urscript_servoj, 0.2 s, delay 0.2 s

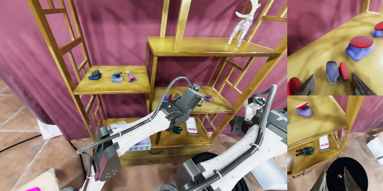R joints -70 66 87 -72 -32 -33, 174 -429 345, 69 -32 -65, -42 -91 0, 29. L joints -63 118 120 -28 -33 1, 345 -258 333, 83 -42 -36, -52 -81 -26, 59. Camera -86 1 724, 77 -8 -63, -8 -100 3
servoj([-1.2235, 1.1557, 1.5248, -1.2590, -0.5633, -0.5778]) # right
rq_move(175) # right
servoj([-1.1054, 2.0650, 2.0931, -0.4844, -0.5797, 0.0181]) # left
rq_move(92) # left

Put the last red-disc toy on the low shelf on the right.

rq_move(174) # right
servoj([-1.1818, 1.9163, 2.0043, -0.5768, -0.6445, -0.0248]) # left
rq_move(90) # left
